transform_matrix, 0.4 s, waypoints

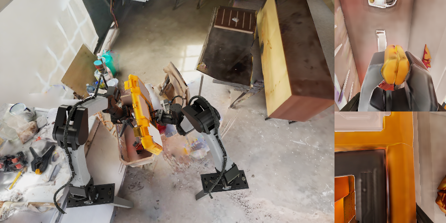R 385 19 12, 36 90 -25, 7 -29 -95, 52. L 385 157 -2, 3 -31 -95, 16 -94 31, 70. Camera -113 -45 916, 50 -3 -87, -9 -100 -2
right matrix: 0.931 0.069 0.359 0.385 -0.326 -0.289 0.900 0.019 0.166 -0.955 -0.247 0.012; gripper: 0.052
left matrix: 0.986 0.161 0.031 0.385 0.163 -0.937 -0.309 0.157 -0.020 0.310 -0.951 -0.002; gripper: 0.070

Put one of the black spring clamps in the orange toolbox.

right gripper: 0.011
left matrix: 0.984 0.179 0.023 0.397 0.180 -0.973 -0.143 0.127 -0.003 0.145 -0.989 -0.098; gripper: 0.063
